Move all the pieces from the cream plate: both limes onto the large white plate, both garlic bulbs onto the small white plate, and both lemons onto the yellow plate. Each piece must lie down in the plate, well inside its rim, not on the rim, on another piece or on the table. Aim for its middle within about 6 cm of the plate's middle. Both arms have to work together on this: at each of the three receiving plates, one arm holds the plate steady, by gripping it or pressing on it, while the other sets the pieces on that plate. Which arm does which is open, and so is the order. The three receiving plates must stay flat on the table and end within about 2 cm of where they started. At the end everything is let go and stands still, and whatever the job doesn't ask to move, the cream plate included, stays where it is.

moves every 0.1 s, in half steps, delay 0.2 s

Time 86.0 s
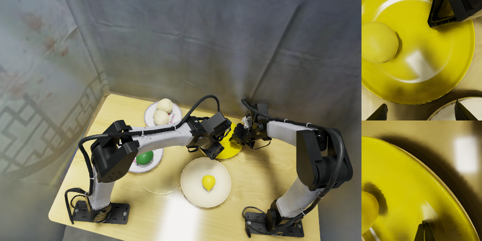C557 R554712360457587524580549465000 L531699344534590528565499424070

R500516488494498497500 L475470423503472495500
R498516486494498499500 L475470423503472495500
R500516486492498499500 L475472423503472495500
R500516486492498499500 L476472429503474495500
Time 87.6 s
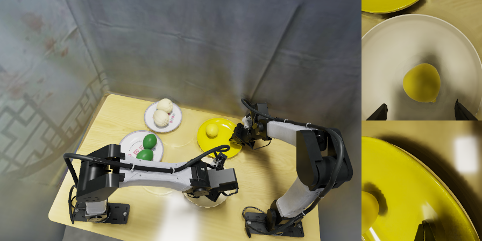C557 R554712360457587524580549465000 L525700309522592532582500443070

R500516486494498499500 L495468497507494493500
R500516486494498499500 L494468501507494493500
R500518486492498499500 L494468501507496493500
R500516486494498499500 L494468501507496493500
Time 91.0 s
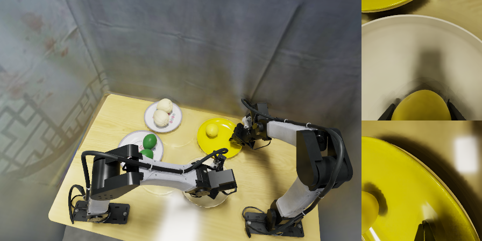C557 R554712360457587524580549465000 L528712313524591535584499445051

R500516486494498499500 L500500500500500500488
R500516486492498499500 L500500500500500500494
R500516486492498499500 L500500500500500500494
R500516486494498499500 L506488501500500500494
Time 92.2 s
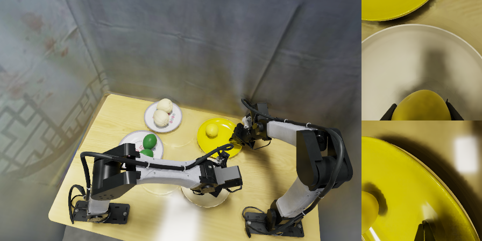C557 R554712360457587524580549465000 L528706313518592534583504445049

R500516486494498499500 L519446504502500486500
R500516486494498499500 L519446504502498486500
R500516486494500497500 L519446504502498486500
R500518486494498497500 L517454504502498488500
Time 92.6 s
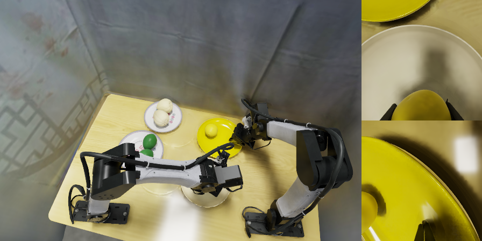C557 R554712360457587524580549465000 L528705313518592534583504445049

R500516486494498499500 L508474503501498494500
R500516486492498499500 L500494502
R498516486492498499500
R500516486494498499500
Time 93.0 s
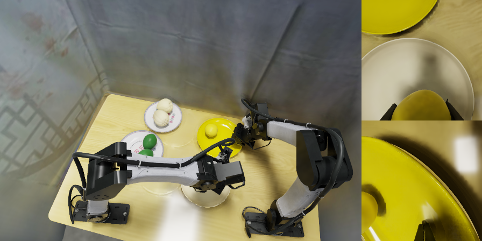C557 R554712360457587524580549465000 L531698314524591535583499445049

R500516486494498499500
R500516486494498499500
R500516486494498499500 L504498532504500497500
R500516486494498499500 L508494561508498497500
R500516486494498497500 L511490577509500495500
R500516486494498497500 L515494581510502497500
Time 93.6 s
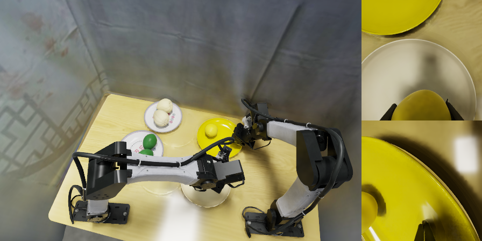C557 R554712360457587524580549465000 L530698314523591535584499446049

R500516486494498499500 L515500581512504498500
R498516486492498499500 L516506585512506498500
R500516486492498499500 L510518559508506503500
R500516486494498499500 L508532557507506507500
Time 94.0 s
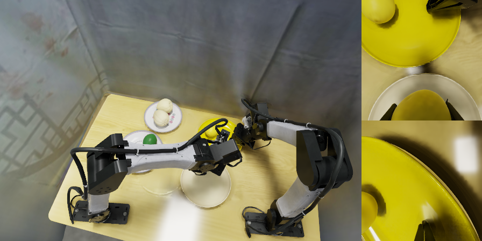C557 R554712360457587524580549465000 L532694330528587540586496450049

R500516486494498499500 L513536565507506505500
R500516486492498499500 L515538581508506503500
R500516486494498499500 L510536557507506505500
R500516488494498497500 L512550543505508505500
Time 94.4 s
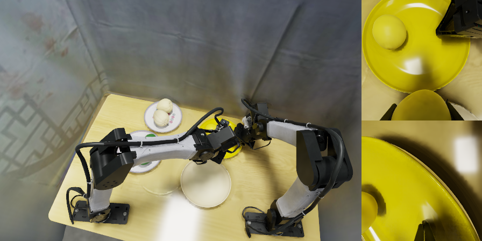C557 R554712360457587524580549465000 L533694342529585545587496450049

R500518486494500497500 L517562534505508503500
R500516486494498499500 L513570535505506503500
R500516486492498499500 L502574530501504506500
R498516486492498499500 L496568515499504508500
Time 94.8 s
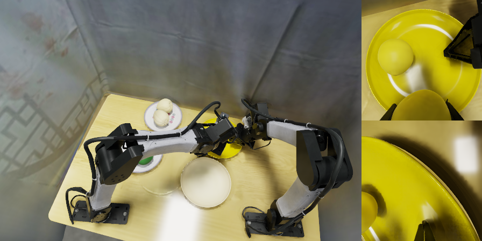C557 R554712360457587524580549465000 L536697352532581549587496450049

R500516486494498499500 L492572503498506512500
R500516486494498499500 L492574497496506513500
R500516486494498499500 L489576495496506513500
R500516486494498499500 L487574496496504513500
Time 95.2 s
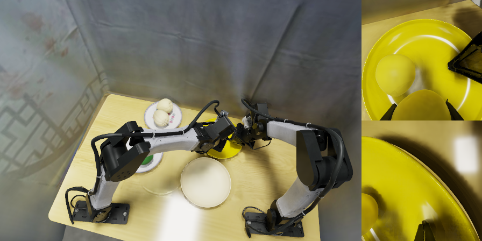C557 R554712360457587524580549465000 L538700356533579551587495450049

R500518486492498497500 L487570494496504513500
R500518486494498497500 L487570494495504511500
R500516488494498499500 L487568494495504511500
R500516486492498499500 L485566492494504513500
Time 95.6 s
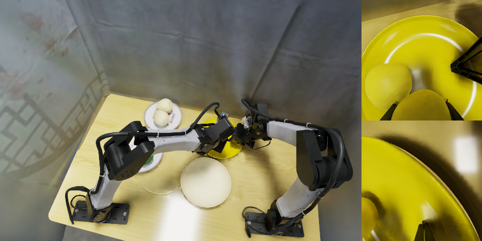C557 R554712360457587524580549465000 L539704357533579551587496450049

R500516486492498499500 L485564490494506513500
R500516486494498499500 L485560490494506513514
R500516486494498499500 L485556490495504511514
R500516486494498497500 L485556490493504511509
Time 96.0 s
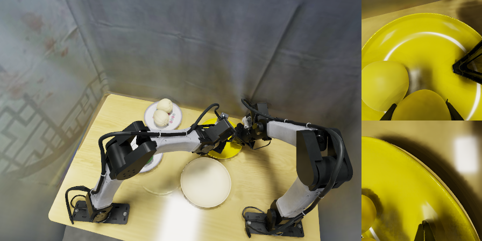C557 R554712360457587524580549465000 L539706357533579551587496450051

R500518486494498497500 L484556488493504511500
R500516486494498499500 L484556488494504513500
R500516486492498499500 L486548488495504511500
R500516486492498499500 L493528493497504506500
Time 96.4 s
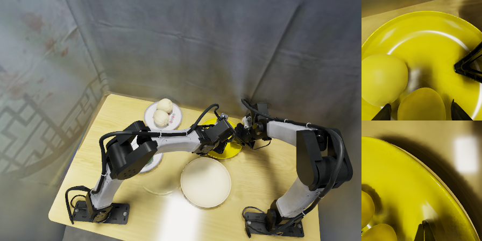C557 R554712360457587524580549465000 L538708357532580551587497450062

R500516486494498499500 L499506496
R500516486494498499500 L504498499
R500516486494498499500 L502498500
R500516486494498497500
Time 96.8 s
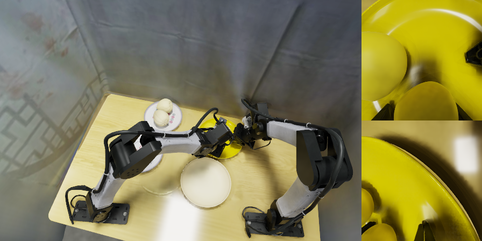C557 R554712360457587524580549465000 L536713356530582549586500449062

R500516486494500497500
R500516486494498499500
R500516486492498499500
R500516486492498499500
R500516486494498499500
R500516486494498499500
R500516486494498499500
R500516486494498497500
R500518486494498497500
R500516486494498499500
R500516486492498499500
R500516486492498499500
R500516486494498499500
R500516486494498499500
R500518486492498497500
R501508494496500499500 L501478496501500496500
R500496502500500500500 L501458494505500491500
R500494500 L500428488508500485500
R500490500 L500398486511498478500
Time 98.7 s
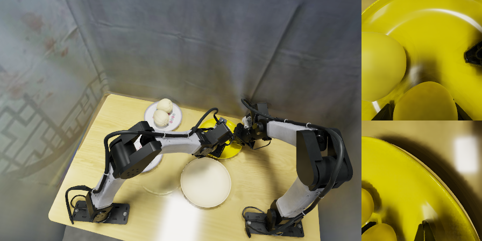C557 R554712360457587524580549465000 L536713356530582548586499448062

R500488500 L505392489511498478500
R500480502 L502390488508498483500
R501472504 L496396482505498491500
R501464504 L489392481503498494500
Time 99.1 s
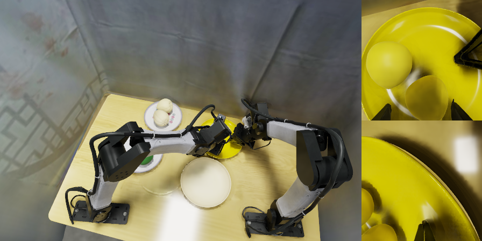C557 R554712360457587524580549465000 L535705355535579551585496448062

R499464510 L505398489507498489500
R506430511508500501500 L505366491510498485530
R512394511510500501500 L492346485508498487530
R512368516518500502500 L497366490508498487514
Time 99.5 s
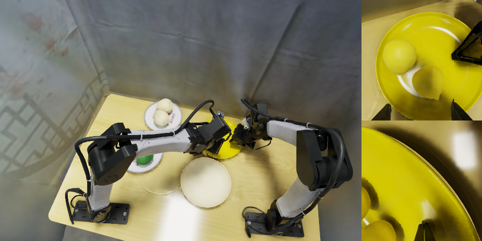C557 R554712357458589519580546462000 L532694352534580550585496448070

R515354532527500502500 L510394499512498482500
R516366526525498503500 L508438501509498489500
R516398526523500503500 L504464499505498493500
R513408522523500503540 L504464499505498493500
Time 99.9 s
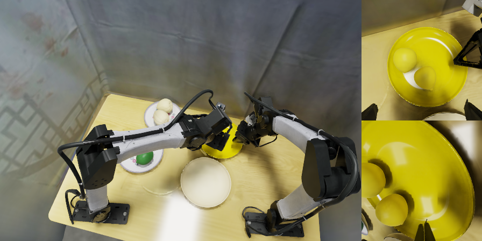C557 R554699353458590516580544460000 L531681350536578551585494448091

R510412515521500503540 L504464499505498493500
R510410515521500503540 L504464499505498493500
R511414519521500503540 L504468501505498493500
R511422519521500503540 L502476502
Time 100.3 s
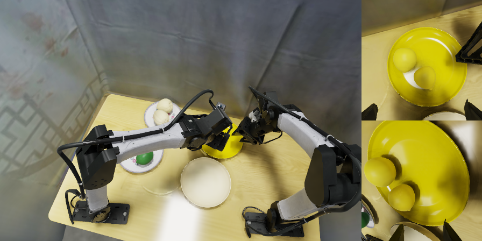C557 R555692353459590516581544461045 L531680350537578551585494448091

R510428517521500503522 L500490502
R510428515521500503507
R510428515519500504500
R510428517519500504500
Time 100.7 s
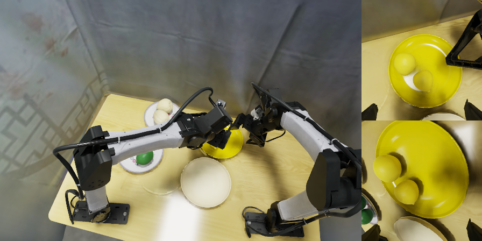C557 R556688352459589517580545461091 L531676350538576553585493449091

R510432517521500503500
R508438517521498503500
R508442517521498503500
R506444517519500504500
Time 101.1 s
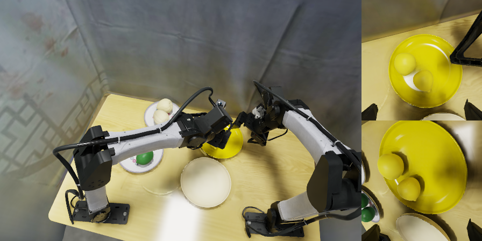C557 R556685352459590517581545461091 L531676350538576553586493449091

R506446517519500504500
R506446517519500504500
R506448517519500504500
R504456514515500504500
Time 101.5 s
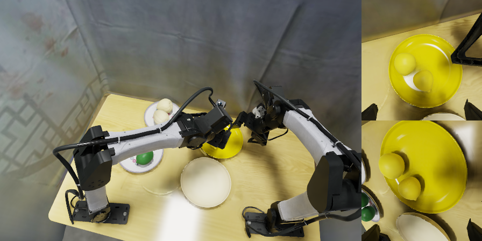C557 R556684352459589517581545461091 L531676350538576553586493449091

R501474506508500503500
R498490500
R500498500
hold
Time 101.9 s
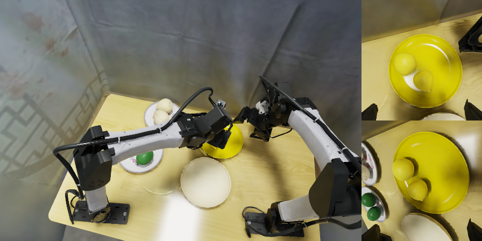C557 R557678354458587524580548465091 L531676350538576553586493449091

hold
hold
hold
hold
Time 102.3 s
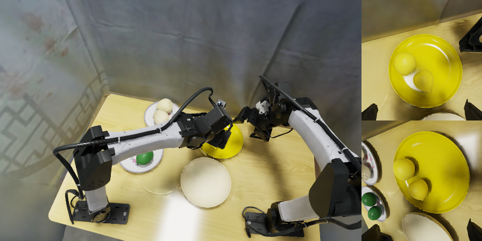C557 R557678354457587524580549465091 L531676350538576553586493449091

hold
hold
hold
hold
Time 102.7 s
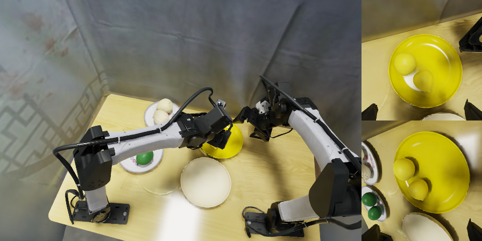C557 R557678354457587524580549465091 L531676350538576553586493449091

hold
hold
hold
hold
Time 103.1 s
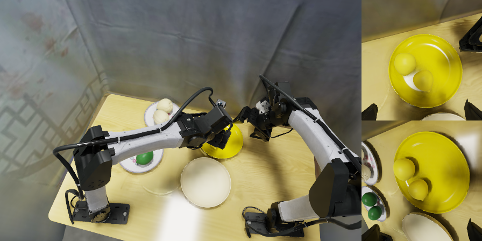C557 R557678354457587524580549465091 L531676350538576553586493449091

hold
hold
hold
hold
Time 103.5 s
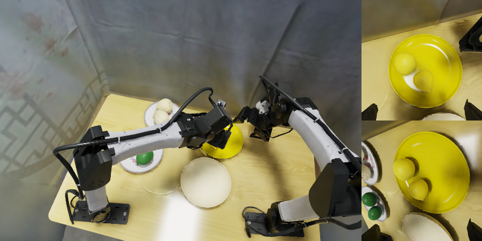C557 R557678354457587524580549465091 L531676350538576553586493449091

done
